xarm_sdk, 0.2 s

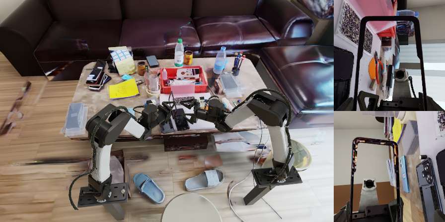R 371 -6 114, 54 83 -14, -6 -13 -99, 92. L 371 53 127, 67 -72 -19, 6 -21 98, 74. Camera -296 152 901, 64 -7 -76, -10 -99 0
right.set_servo_cartesian([371.1, -5.7, 113.5, -98.3, -1.0, -32.8])
right.set_gripper_position(841)
left.set_servo_cartesian([370.5, 53.4, 127.3, 101.1, -5.5, 42.1])
left.set_gripper_position(677)

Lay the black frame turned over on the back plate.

right.set_servo_cartesian([371.8, 2.7, 135.8, -91.7, 0.2, -38.3])
right.set_gripper_position(846)
left.set_servo_cartesian([369.6, 50.8, 133.2, 92.6, -1.0, 39.6])
left.set_gripper_position(300)
